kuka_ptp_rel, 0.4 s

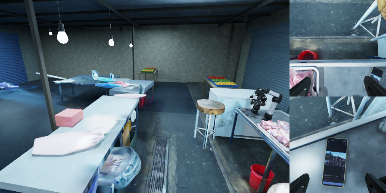R joints 75 78 59 -75 31 96, 130 -10 131, 47 -18 -86, -34 -94 1, 92. L joints 12 76 98 -84 8 11, 274 226 303, 47 -2 -88, 0 -100 2, 92. Camera 1486 2550 1082, 17 -94 -30, -98 -18 0

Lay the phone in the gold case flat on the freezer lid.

R: PTP_REL {A1 3.00, A2 4.94, A3 -1.68, A4 3.93, A5 -0.24, A6 5.21}
